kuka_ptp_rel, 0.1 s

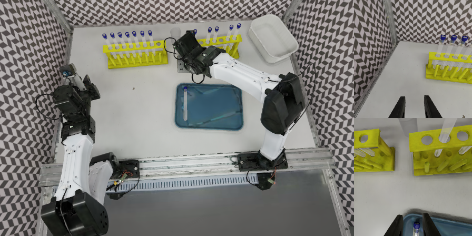R joints 41 113 92 -38 17 35, 408 -15 143, 56 12 -82, 5 -99 -11, 25. L joints 13 51 25 6 3 1, 322 377 198, 92 18 -34, 19 -98 0, 25. Camera -46 52 836, 30 -2 -95, -6 -100 0

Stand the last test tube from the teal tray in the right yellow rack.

R: PTP_REL {A1 -0.34, A2 3.11, A3 4.37, A4 -6.12, A5 -4.45, A6 1.12}
R: GRIP(25.2)
